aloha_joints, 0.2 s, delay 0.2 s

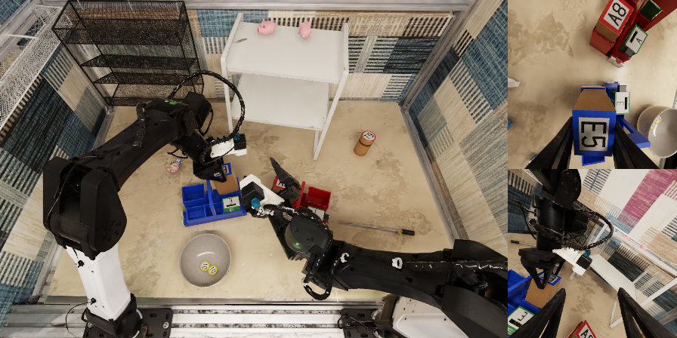R joints 59 86 31 60 36 -35, 293 -10 241, 92 40 5, 31 -79 53, 72. L joints -20 116 99 -66 25 56, 364 97 121, -7 -43 -90, -97 -18 16, 44. Camera -2 0 744, 52 1 -86, 0 -100 -1
[-0.354, 2.027, 1.724, -1.160, 0.430, 0.980, 0.47, 1.035, 1.502, 0.543, 1.039, 0.620, -0.604, 0.77]

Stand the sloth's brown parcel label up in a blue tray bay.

[-0.435, 1.971, 1.609, -1.006, 0.250, 0.901, 0.35, 1.035, 1.502, 0.543, 1.039, 0.620, -0.604, 0.76]
